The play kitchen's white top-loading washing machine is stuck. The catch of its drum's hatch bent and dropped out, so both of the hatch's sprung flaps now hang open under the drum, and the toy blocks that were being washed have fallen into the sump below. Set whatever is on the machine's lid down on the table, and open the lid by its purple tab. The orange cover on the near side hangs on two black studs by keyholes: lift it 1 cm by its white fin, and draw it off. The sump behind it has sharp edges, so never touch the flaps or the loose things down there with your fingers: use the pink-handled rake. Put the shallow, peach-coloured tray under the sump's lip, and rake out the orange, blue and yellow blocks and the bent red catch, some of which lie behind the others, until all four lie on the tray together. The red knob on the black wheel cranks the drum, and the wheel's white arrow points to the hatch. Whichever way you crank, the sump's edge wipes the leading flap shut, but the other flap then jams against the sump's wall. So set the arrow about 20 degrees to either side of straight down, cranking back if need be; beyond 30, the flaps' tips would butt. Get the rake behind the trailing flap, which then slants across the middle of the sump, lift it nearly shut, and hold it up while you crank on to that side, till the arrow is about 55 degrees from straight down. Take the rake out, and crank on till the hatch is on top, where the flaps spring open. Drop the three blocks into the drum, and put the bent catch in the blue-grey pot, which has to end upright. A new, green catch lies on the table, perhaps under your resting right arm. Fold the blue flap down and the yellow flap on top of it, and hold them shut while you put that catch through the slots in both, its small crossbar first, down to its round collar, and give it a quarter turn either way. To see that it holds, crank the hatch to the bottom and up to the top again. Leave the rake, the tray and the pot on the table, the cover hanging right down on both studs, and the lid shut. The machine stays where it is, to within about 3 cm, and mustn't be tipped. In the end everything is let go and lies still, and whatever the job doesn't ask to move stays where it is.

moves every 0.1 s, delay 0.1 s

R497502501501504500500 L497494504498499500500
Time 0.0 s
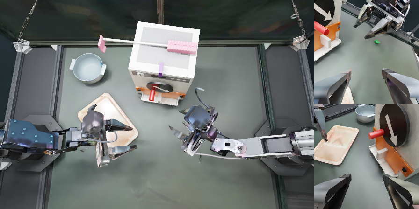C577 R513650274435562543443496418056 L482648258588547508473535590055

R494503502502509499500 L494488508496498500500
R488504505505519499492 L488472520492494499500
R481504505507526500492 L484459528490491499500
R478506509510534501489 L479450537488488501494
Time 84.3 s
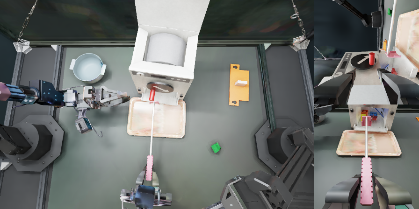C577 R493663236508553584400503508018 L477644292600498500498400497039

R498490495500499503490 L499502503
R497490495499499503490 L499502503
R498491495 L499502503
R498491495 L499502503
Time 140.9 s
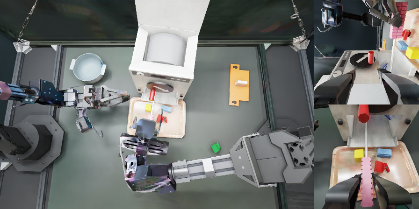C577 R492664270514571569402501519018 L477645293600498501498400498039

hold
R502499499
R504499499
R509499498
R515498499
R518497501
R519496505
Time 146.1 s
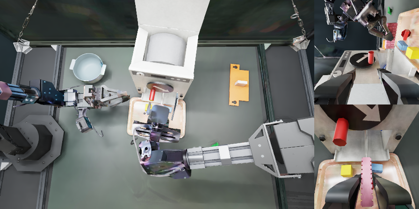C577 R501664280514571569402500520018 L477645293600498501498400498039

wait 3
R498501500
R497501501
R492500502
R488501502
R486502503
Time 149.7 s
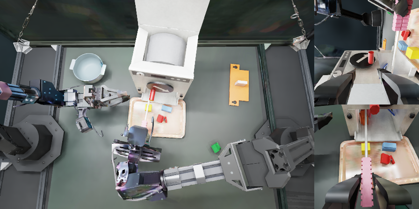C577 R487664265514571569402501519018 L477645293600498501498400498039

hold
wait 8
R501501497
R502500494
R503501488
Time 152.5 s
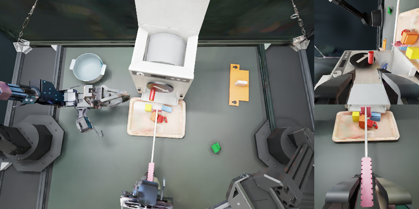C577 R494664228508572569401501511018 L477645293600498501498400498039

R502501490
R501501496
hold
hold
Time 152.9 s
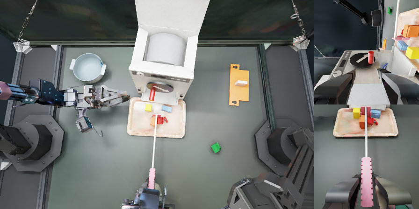C577 R494664225508572569400501510018 L477645293600498501498400498039

hold
hold
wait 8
R501499502501499500490 L505501500
R502496504503499500490 L510501500500500502500
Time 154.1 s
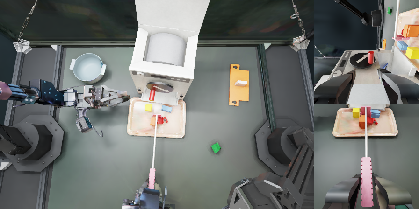C577 R494664225508572569401501510018 L477645294600498501498400498039

R509493508505499500490 L522504500500501504500
R516489512506499500490 L532505501500501506500
R522486516504499501490 L538504501501501506500
R526488517503499501490 L539504502500500506500
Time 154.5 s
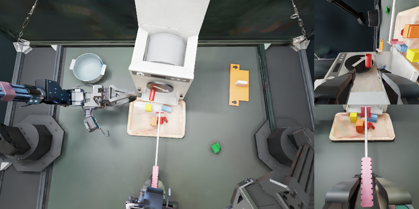C577 R499664229508568573401502510018 L486647293600505500505400498039

R522491515 L535503502500500504500
R518493511 L530503502
R510494506 L522501503500500500496
R505495503 L516500503
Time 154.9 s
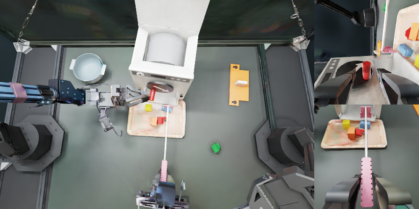C577 R505662233508567574401501510018 L496648293600509500509400498038

R502496501 L510498502500500499462
R502496500 L505498501500500499464
R502496501 L503498501500500499479
R502495501 L503498501500500499485
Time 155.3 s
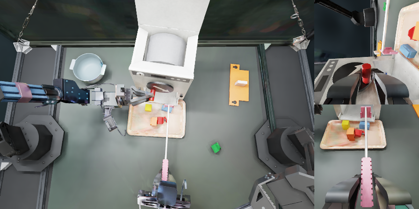C577 R505662233508567574400501510018 L497649294600509500509400498016

R502496501 L503498501500499499485
R502496501 L503497501500500499485
R502496501 L503498501
R502495501 L503498501
R501495501 L503497501
R501496501 L503498501
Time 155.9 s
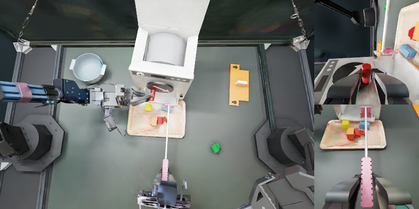C577 R506662233508567574400501510018 L497649294600509500509400498016

R501497501 L503498501
R501497500 L503498501
R501497501 L503498501
R501497500 L503498501
R501497500 L502498501
R501498500 L503498501
R501498500 L503497501
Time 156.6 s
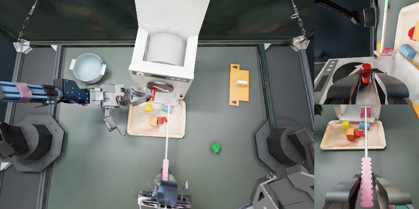C577 R506662233508567574400501510018 L497649294600509500509400498016

L502498501
R500498501 L503498501
L502498501
R500498501 L503498500
L503497501
L503497501
L503498501
L503497501
L503497501
L503497501
L503498501
L503498500
L502498501
L502497501
L500496501
L497493502500500497490
L494491502500500496490
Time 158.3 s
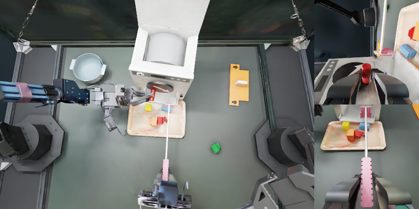C577 R506661233507567574400501510018 L497649294600509500508400498016

L492488502500500495490
L491485502500500494490
L492482502501500493490
L493479502501500491490
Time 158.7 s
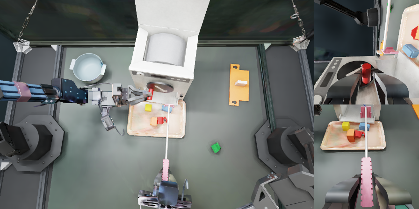C577 R506661233507567574400501510018 L495646294600503499503400499016

L495478502501499491490
L496477502502499491490
L498477501502500491490
L500477500502500491490
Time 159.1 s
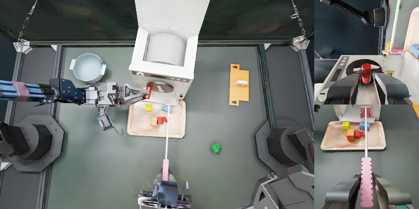C577 R506661233507567574400501510018 L494642294600496500496400500016

L500479501502500492490
L501481500502500493490
L501484500503500494490
L500485500503500495490
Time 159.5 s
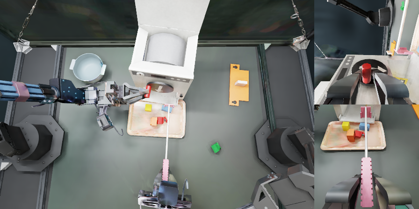C577 R506661233507567574400501510018 L494640294600492500492400500016

L502488499502500496490
L505489499502500496490
L505488500502500496490
L504489500502500496490
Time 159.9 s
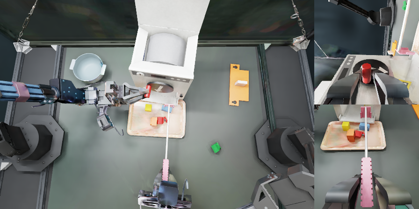C577 R506661233507567574400501510018 L494639294600491500491400501016

L504490501503500497490
L504490501503500497490
L504490501502500497490
L504491501502500497490
L504490500503500497490
L504490500503500497490
L504490500502500497490
L503490501502500497490
L504490500503500497490
L504490501503500497490
L504490500502500497490
L504489500502500496490
L505489500503500496490
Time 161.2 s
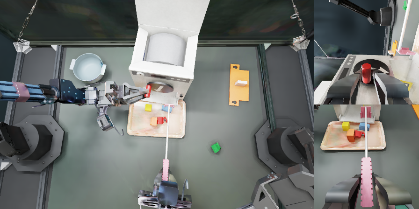C577 R506661233508567574400501510018 L494639294600491501491400501016

L506488500503500496490
L506487500503500495490
L507487501502500495490
L507486501503501495490
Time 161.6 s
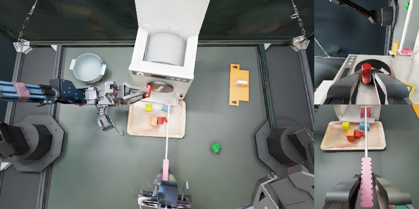C577 R506661233508567574400501510018 L495638294599489501489401501016

L506489500503501496490
L506491500503500497490
L505492500502500497490
L505491501502500497490
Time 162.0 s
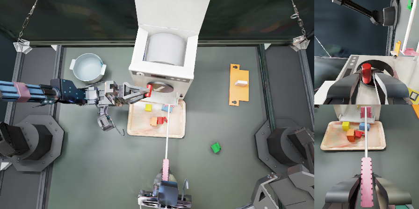C577 R506661233508567574400501510018 L495637294599488501488401500016

L505493500502501498490
L505493500502500498490
L505491501502500497490
L505492500502500497490
L505493501502500498490
L504492500502500498490
L505492501503500498490
L505493500502500498490
L505493500502501498490
L505493500502501498490
R501501503 L504493500502500498490
R502502508499500500490 L504494501
R503504518498500500490 L503496500
R503504527496500501490 L503496500502500499490
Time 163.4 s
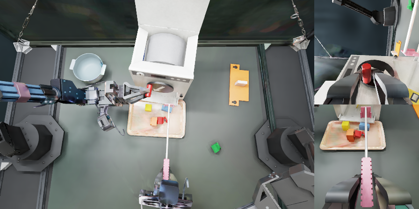C577 R507662234506567574400501508018 L495637294599488501488401500016

R505505536496501501490 L503498500501500500490
R507505541497502500490 L502500500
R508504543 L502501500501500501490
R508502542 L501503500500500502490
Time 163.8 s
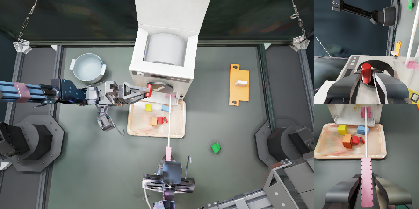C577 R509663247507570571400501509018 L495637294599488501488401500016

R507502542 L501503500
R507502542 L501503500
R506502540 L501503500
R506502538 L501503500
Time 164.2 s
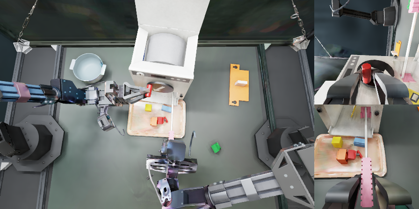C577 R511663260507570571400500509018 L495637294599488501488401500016

R505502529 L501503500
R503502521 L501503500
R502503512 L501503499
R501503507 L501503500
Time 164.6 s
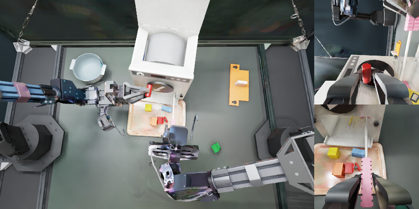C577 R513663267506570571400500509018 L495637294599488501488401500016

R501503504 L501503500
R500502504 L501503500
R501503504 L501503500
R500502504 L501503500
R501502504 L501503500
R501502504 L501503500
R501502504 L501503500
R500502504 L501503500
R501503504 L501503500
R501502503 L501503500
R500503502 L501503500
R500502503 L501503500
R500503503 L501503500
R500502503 L500504500
R500503503 L500505500500500503490
R500502503 L500507500500500504490
R500502503 L500507500500500503490
R500502503 L499507501500500503490
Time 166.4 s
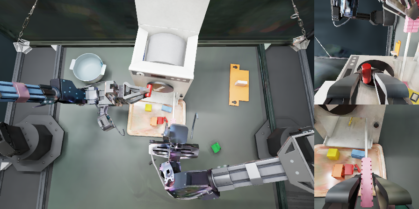C577 R513663267506570571400500509018 L495637294599488500488401500016

R500502503 L500507500500500503490
R501503502 L500508500500500503490
R500503503 L500507500
R501503503 L500507500
R500502503 L500507500
R500502502 L500507500
R501503502 L500507500
R500502503 L500507499
R501502503 L500506499
R501502503 L500507499
R501503502 L500507500
R500503502 L500507500
R500503503 L500507500
R498502503 L500507500500500503490
R496502504 L499508500500500503490
R489502505 L499508500500500504490
R483502506 L499509500500500504490
R478501506501500500490 L499509499500500504490
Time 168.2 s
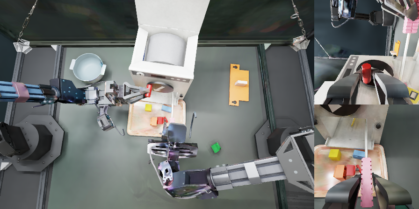C577 R510662268506570571400500509018 L495637294599489500489401500016

R477501506502500500490 L499508499499500503490
R477498506503500500490 L499508500500500503490
R477496505504500499490 L500509499500500503490
R480496505505500500490 L499509500500500503490
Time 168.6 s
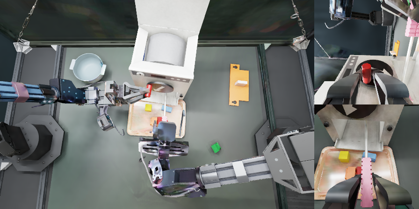C577 R503661270506569572400500508018 L495637294599490500490401500016

R482496505505501500490 L499508500500500503490
R486496504504501500490 L499508500500500503490
R490496504504500500490 L499509499500500503490
R494499504 L499508500500500503490
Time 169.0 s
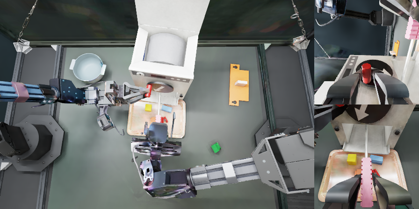C577 R499660271507565575400500509018 L495638294599490500490401500016

R496501502 L499508500499500503490
R496500502 L500507499
R497500502 L500507500
R497501502 L500507500
R497501502 L500507500
R497502502 L500507500
R497501502 L500507500
